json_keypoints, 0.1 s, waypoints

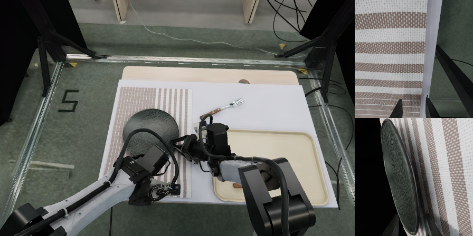R 369 -5 34, 35 81 -46, -20 -42 -89, 30. L 203 87 24, 2 -1 -100, -100 0 -2, 26. Camera 58 -16 798, 48 1 -88, 4 -100 1
{"right": {"points": [326.8, -103.0, 89.1, 374.1, 5.0, 55.8, 364.2, -15.9, 11.4]}, "left": {"points": [200.6, 87.8, 144.0, 180.5, 86.8, 23.5, 226.2, 86.9, 24.6]}}

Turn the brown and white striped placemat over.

{"right": {"points": [332.7, -93.7, 83.1, 383.4, 12.4, 48.4, 373.1, -8.6, 4.6]}, "left": {"points": [200.0, 88.2, 127.8, 176.8, 89.3, 8.0, 221.4, 89.5, 7.6]}}
